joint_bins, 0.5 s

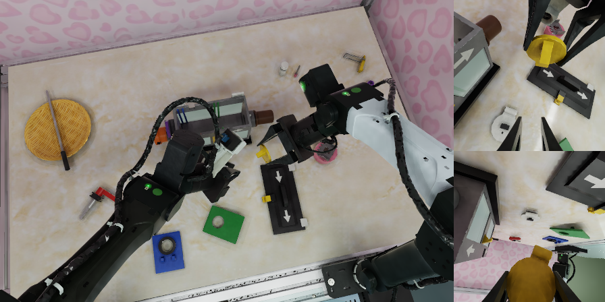R joints 10 104 73 -54 -46 83, 314 -127 120, -7 72 -69, -96 -25 -15, 45. L joints -40 101 62 -10 28 7, 291 -42 111, 13 -72 -68, -86 -42 29, 20. Camera 156 3 767, 27 -6 -96, -21 -98 0

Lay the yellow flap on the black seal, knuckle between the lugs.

130 133 119 144 128 129 91 130 132 129 133 136 137 50
